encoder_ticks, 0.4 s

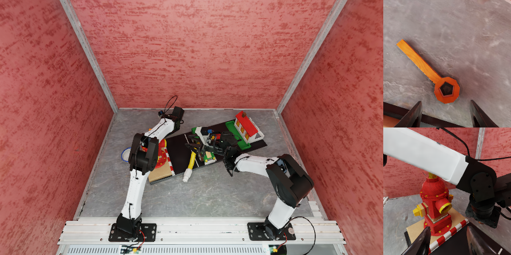R joints 35 102 53 47 -37 -1, 343 60 214, 31 95 -4, 95 -31 -1, 46. L joints -19 136 113 -44 -28 -51, 539 198 43, 47 34 -82, 60 -80 1, 59. Camera -119 58 886, 63 -1 -78, -1 -100 1
2445,3212,2651,2582,1624,2039,46,1831,3600,3331,1547,1724,1469,59

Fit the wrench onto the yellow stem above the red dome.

2445,3212,2651,2582,1624,2039,46,1846,3629,3336,1576,1728,1492,58
